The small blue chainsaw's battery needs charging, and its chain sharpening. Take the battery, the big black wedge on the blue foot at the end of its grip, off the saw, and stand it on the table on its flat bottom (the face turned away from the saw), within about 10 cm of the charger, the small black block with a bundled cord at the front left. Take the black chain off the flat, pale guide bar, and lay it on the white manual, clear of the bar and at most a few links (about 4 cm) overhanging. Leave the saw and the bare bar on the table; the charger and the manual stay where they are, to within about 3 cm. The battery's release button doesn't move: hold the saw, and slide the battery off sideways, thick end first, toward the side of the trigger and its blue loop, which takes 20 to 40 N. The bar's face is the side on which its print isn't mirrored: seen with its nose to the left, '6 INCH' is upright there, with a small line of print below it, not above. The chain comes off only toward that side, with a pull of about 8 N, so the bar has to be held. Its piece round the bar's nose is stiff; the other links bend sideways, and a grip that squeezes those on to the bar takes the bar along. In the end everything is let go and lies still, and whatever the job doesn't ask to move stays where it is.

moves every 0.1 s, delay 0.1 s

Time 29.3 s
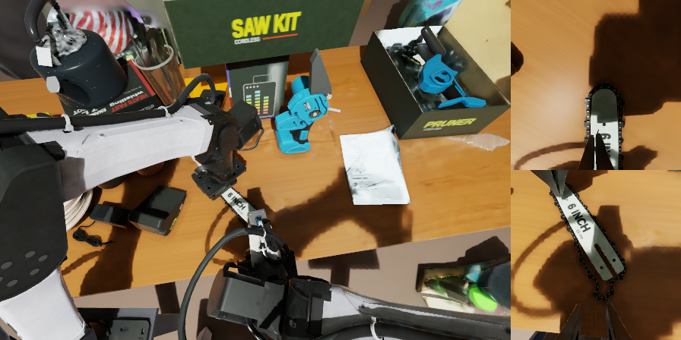C561 R503630278485574565597499524022 L480633309493600504573502568000

R502497503505501499500 L507499500497498496500
R502497502505500498500 L506499500497499496500
R503497502504500498500 L506499500498499496500
R503497502504500498500 L505500499498500497500
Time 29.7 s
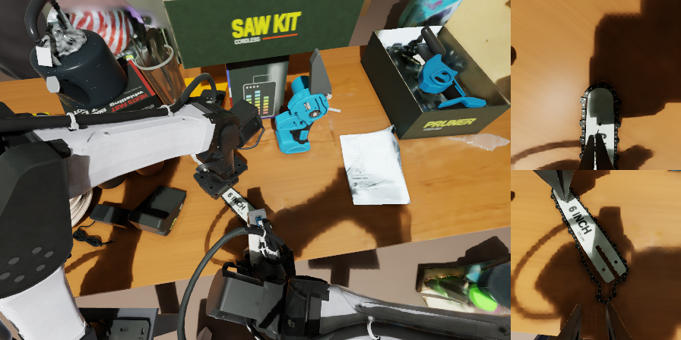C561 R502630278484574566597501523022 L481633310495600503571501570000

R503498501504500498500 L504500499498500498500
R502499500503500498500 L503500500
R502500500
R502501500
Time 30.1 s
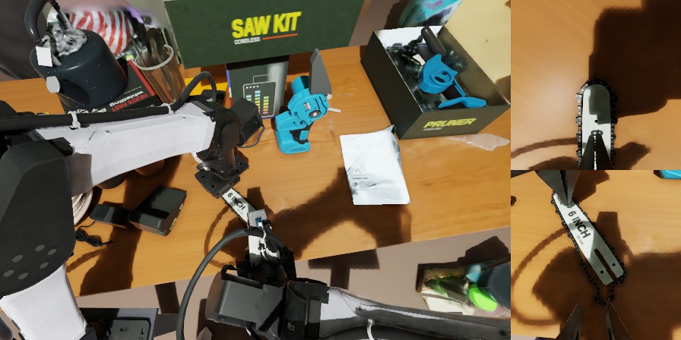C561 R502629279485571568597499522022 L482633310497600501571501570000

R502502500
R502502499
R501502499
R501502499
R501502499
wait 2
R500502501 L500506500
R500504502 L500512499
R499507504 L499514498
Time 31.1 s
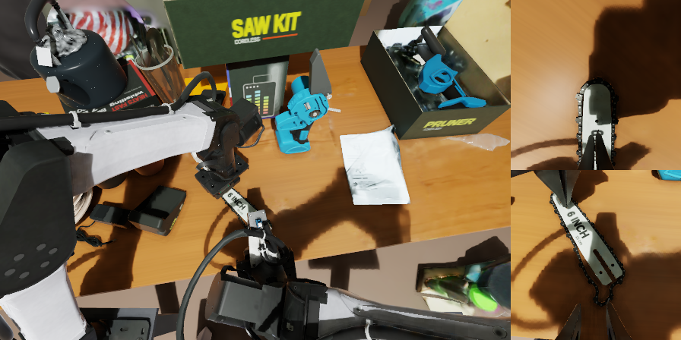C561 R503629279486571569598498522022 L482633310498600501571501570000

R498508506499501500500 L498515496
R499510506 L494516492
R498510507 L493518489
R498509507 L490521486
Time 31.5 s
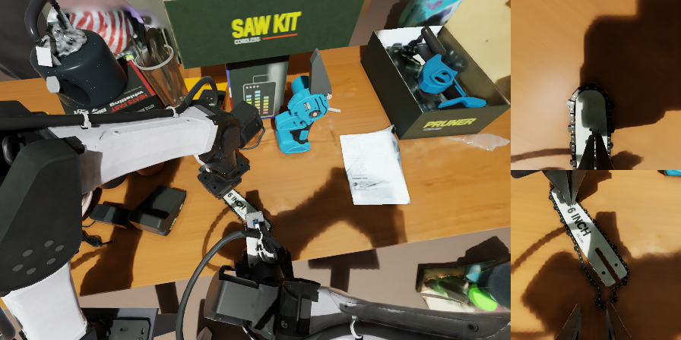C561 R502632279486571569597498522022 L483636311498600502571500570000

R500510505 L488525484
R501508503 L485534479497500502500
R502508503 L482544475495500504500
R502505503 L482544475493500505500
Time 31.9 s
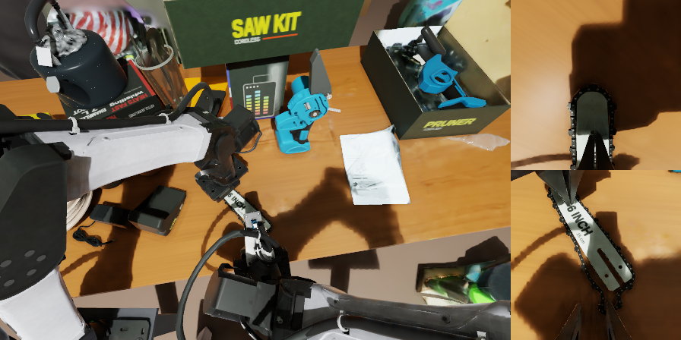C561 R501634280486571569598498522022 L483636310502600507571493570000

R502504503 L483541476492500507500
R502503503 L482541476490500508500
R502502503 L482541476490500508500
R502502502 L483541476490500508500
